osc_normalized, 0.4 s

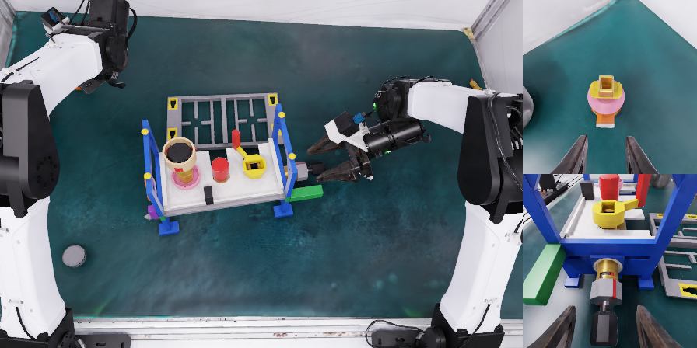R 335 -127 64, -21 90 -39, 98 20 -7, 59. L 545 348 79, 46 55 -70, 78 -62 2, 33. Camera -14 21 724, 44 -5 -90, -2 -100 5

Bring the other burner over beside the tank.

[0.000, 0.000, 0.000, 0.000, 0.000, 0.000, -0.28, 0.043, 0.053, -0.075, 0.001, 0.002, 0.002, 0.28]
